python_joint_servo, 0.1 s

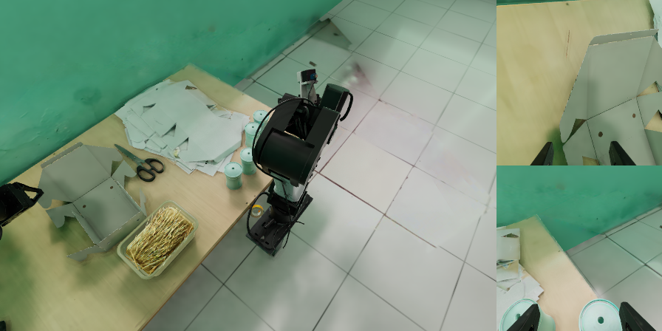R joints -81 71 22 21 -50 -15, 175 -568 135, 85 -44 -31, -49 -86 -14, 69. L joints -12 120 94 -31 25 -3, 497 108 104, 40 -52 -76, -38 -84 38, 48. Camera -116 4 711, 35 -43 -83, -78 -63 0
right.servo_j([-1.410, 1.243, 0.382, 0.362, -0.875, -0.254])
right.gripper.move(0.069)
left.servo_j([-0.213, 2.100, 1.649, -0.539, 0.434, -0.050])
left.gripper.move(0.048)

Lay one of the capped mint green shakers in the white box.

right.servo_j([-1.511, 1.329, 0.267, 0.749, -0.947, -0.315])
right.gripper.move(0.070)
left.gripper.move(0.050)
